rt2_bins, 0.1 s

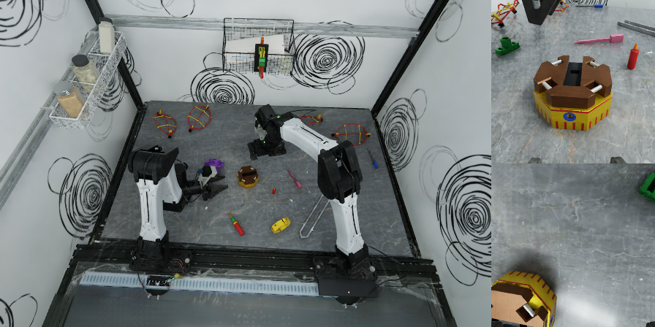R 397 -27 90, 16 22 -96, 36 -92 -15, 89. L 299 122 36, 35 -92 -18, -93 -36 1, 43. Camera -197 24 930, 55 1 -84, 4 -100 1

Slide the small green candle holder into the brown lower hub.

0 133 119 127 132 116 132 115 128 128 128 128 128 128 130
